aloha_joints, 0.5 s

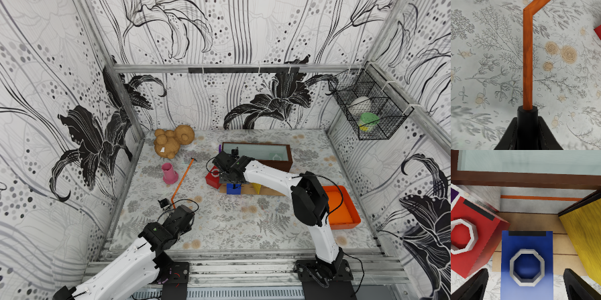R joints 50 122 101 -50 22 49, 365 24 102, 49 -1 -87, -5 -100 -1, 82. L joints -40 37 23 -50 -20 -62, 165 251 76, 54 3 -84, 39 -89 22, 17. Camera -146 69 908, 64 -1 -77, -2 -100 0
[-0.696, 0.653, 0.398, -0.875, -0.352, -1.077, 0.19, 0.866, 2.135, 1.768, -0.868, 0.389, 0.850, 0.92]

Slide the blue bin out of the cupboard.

[-0.696, 0.653, 0.398, -0.875, -0.352, -1.077, 0.00, 0.867, 2.151, 1.761, -0.842, 0.404, 0.854, 0.93]
